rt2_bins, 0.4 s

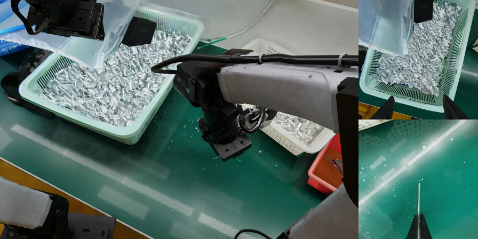R 205 -100 66, 7 -22 -97, -85 -53 5, 1. L 310 196 275, 45 -5 -89, -9 -100 1, 62. Camera -105 -29 611, 57 6 -82, 10 -99 0

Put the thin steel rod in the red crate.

0 128 128 127 128 128 128 255 128 128 128 128 128 128 83
